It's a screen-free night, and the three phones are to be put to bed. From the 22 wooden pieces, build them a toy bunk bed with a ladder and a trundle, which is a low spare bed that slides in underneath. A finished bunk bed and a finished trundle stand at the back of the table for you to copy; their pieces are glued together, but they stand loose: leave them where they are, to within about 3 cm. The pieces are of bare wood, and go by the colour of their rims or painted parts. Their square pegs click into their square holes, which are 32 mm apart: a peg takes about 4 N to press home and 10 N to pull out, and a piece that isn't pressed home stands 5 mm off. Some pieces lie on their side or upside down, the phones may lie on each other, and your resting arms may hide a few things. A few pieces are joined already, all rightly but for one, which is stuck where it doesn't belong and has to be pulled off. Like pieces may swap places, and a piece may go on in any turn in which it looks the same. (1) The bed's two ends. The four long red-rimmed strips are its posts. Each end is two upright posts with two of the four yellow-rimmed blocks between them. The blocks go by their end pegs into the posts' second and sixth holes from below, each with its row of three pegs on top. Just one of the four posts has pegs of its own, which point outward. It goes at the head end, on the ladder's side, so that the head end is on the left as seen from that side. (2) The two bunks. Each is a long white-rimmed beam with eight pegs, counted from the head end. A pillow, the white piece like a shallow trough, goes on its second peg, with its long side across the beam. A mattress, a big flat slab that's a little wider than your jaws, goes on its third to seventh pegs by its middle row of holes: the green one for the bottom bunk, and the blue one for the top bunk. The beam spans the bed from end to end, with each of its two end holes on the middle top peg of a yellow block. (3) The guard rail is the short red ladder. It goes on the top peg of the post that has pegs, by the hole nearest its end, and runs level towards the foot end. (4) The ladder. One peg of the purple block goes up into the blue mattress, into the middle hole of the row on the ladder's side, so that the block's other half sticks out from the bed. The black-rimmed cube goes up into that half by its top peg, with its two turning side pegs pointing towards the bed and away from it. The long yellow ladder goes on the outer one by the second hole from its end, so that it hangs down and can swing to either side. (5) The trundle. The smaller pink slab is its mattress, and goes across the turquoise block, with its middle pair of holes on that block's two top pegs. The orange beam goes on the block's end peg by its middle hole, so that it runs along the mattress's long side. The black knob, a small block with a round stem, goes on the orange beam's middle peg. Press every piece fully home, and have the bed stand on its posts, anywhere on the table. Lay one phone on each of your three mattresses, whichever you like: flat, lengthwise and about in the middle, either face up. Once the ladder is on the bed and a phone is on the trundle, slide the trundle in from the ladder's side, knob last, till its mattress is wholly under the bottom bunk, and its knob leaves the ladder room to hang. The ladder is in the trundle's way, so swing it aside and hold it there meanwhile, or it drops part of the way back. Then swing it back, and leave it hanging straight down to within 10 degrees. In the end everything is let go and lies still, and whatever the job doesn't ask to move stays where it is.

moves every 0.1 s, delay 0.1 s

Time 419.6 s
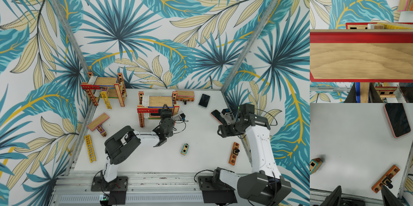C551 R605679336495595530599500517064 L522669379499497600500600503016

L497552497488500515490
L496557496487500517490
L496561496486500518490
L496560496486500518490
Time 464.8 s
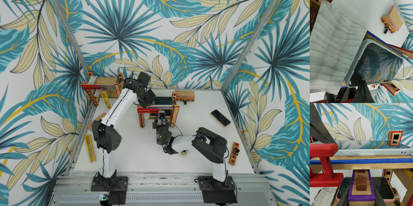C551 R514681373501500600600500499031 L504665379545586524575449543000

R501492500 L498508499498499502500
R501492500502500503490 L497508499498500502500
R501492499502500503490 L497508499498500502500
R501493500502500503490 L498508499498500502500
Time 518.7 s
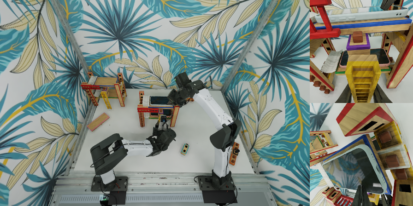C551 R525665380455585527573552456000 L514687361500527596600508498031

R503510496497500498500 L498497500
R503509496497500498500 L498497500
R503509496497500498500 L498498500
R503509496496500497500
R503509496496500497500
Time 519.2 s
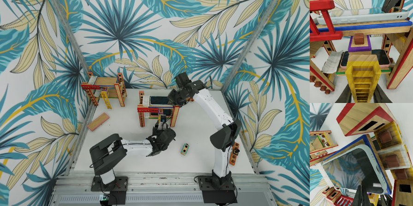C551 R525665380455585527573552456000 L514686361500526596600507498031

R503509496496500497500
R503509496497500498500
R503509496497500498500
R503509496497500498500
R503509496497500498500 L499501500
R503509495497500498500
R503509496497500498500
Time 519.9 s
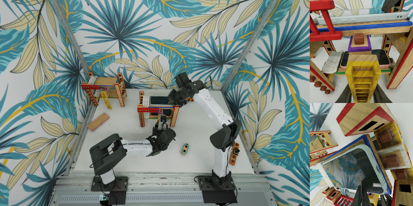C551 R525665380455585527573552456000 L514686361500526596600507498031

R503509496496500498500
R503509496496500497500
R503509496496500497500
R503509496496500497500
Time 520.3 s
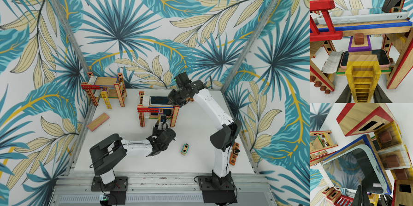C551 R525665380455585527573552456000 L514686361500526596600507498031

R503509495497500498500
R503509496497500498500
R503509496497500498500
R503509496496500497500
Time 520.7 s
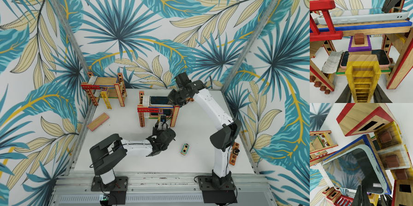C551 R525665380455585527573552456000 L514686361500526596600507498031

R503509496496501497500
R503509496496501498500
R503509496497500498500
R503509496497500498500 L499501502
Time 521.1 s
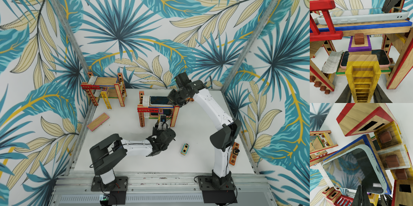C551 R525665380455585527573552456000 L514686361500526596600507498031

R503509496497500498500 L499501503
R503509496496500498500 L499501503
R503509496497500498500 L499501503
R503509496497500498500 L500501503
R503509496496500498500 L500501503
R503509496496500498500 L500501503
R503509496497500497500 L500501503
R503509496497500498500 L500501503
R503509496496500498500 L500501503
R503509496496500497500 L499501503
R503509496496500497500 L500501503
R503509496497500498500 L500501503
R503509495497500498500 L500501503
